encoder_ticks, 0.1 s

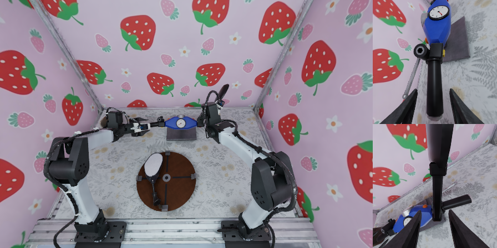R joints 22 99 75 -12 19 44, 486 -169 208, 83 -1 -56, -30 -85 -43, 50. L joints -2 115 71 6 42 79, 503 173 116, 55 -70 -46, -72 -11 -69, 59. Camera -51 -57 802, 63 0 -77, -1 -100 0
2298,3171,2904,1915,2263,2551,50,2027,3360,2860,2113,2527,2951,59

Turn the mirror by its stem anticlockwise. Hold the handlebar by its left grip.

2299,3213,2902,1955,2266,2549,46,2004,3405,2893,2154,2496,2916,56
